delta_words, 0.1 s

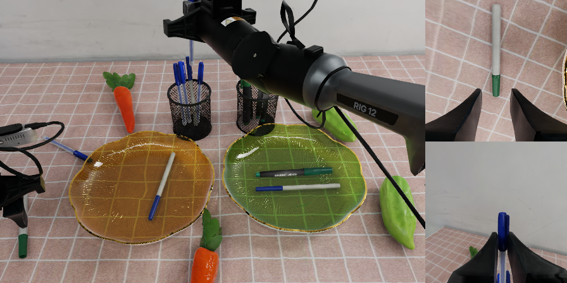R -39 252 568, -44 9 90, 90 10 43, 10. L -316 450 293, -4 99 9, 94 0 34, 32. Camera 517, -2 70 71, 100 3 0

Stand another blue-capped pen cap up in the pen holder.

R right 3 down 27 away 1 tipnear 1 cw 2 close 10 L down 14 near 1 tipaway 0 open 1
